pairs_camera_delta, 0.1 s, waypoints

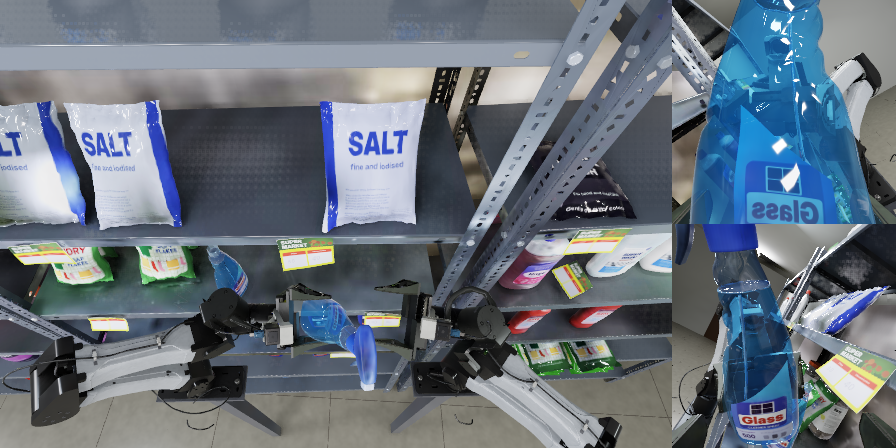R 77 167 691, -95 -16 -25, 14 -99 8, 92. L -19 182 718, 99 -2 -16, 3 100 0, 81. Camera 1358, -1 -55 -83

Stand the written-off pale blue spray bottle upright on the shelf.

R: position x=-13 y=+10 z=+1 rotation rx=+0.6 ry=-0.1 rz=-2.4 | L: position x=-1 y=-10 z=-11 rotation rx=+0.7 ry=+1.4 rz=-1.8 grip=-41
